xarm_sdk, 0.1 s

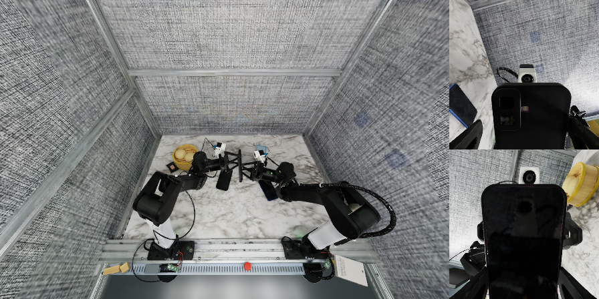R 303 -23 215, 25 97 6, 24 0 -97, 74. L 345 -1 220, 18 -98 6, -21 2 98, 93. Camera -60 64 795, 64 0 -77, -1 -100 0
right.set_servo_cartesian([303.2, -23.0, 215.0, -86.5, -13.2, -15.2])
right.set_gripper_position(665)
left.set_servo_cartesian([345.5, -1.2, 219.9, 86.7, -11.9, 11.3])
left.set_gripper_position(839)

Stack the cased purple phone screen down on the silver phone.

right.set_servo_cartesian([303.3, -23.0, 214.6, -86.5, -13.2, -15.2])
right.set_gripper_position(464)
left.set_servo_cartesian([342.5, -0.2, 221.8, 86.2, -12.5, 11.1])
left.set_gripper_position(850)
